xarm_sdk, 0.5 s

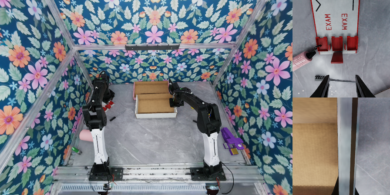R 467 -163 52, 24 -4 -97, 1 -100 4, 10. L 482 357 98, 11 8 -99, 77 -63 4, 42. Camera -107 50 910, 61 1 -79, 0 -100 -2
right.set_servo_cartesian([466.5, -163.3, 51.9, 177.7, -14.1, 1.0])
right.set_gripper_position(84)
left.set_servo_cartesian([481.8, 356.6, 97.6, 177.9, -7.4, 51.0])
left.set_gripper_position(374)

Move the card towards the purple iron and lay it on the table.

right.set_servo_cartesian([465.3, -161.8, 45.6, 178.7, -13.5, 0.9])
right.set_gripper_position(0)
left.set_servo_cartesian([479.7, 359.4, 87.0, 179.5, -6.8, 51.3])
